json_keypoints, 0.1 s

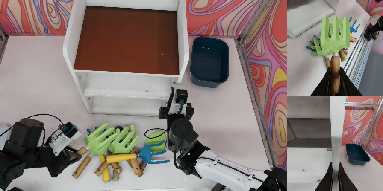R 336 -170 212, 100 -6 -5, -6 -100 0, 12. L 147 146 135, 19 -65 -73, -78 -55 29, 22. Camera -18 -29 867, 46 -5 -89, -2 -100 5
{"right": {"points": [216.4, -162.8, 217.4, 337.0, -153.9, 211.9, 335.2, -185.7, 212.0]}, "left": {"points": [124.2, 224.3, 222.9, 130.7, 134.4, 140.8, 163.6, 157.9, 128.7]}}

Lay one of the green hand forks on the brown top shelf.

{"right": {"points": [216.4, -162.7, 217.4, 336.9, -156.0, 211.9, 335.3, -183.6, 212.0]}, "left": {"points": [125.9, 224.5, 233.9, 137.1, 135.3, 152.2, 167.2, 156.4, 142.1]}}
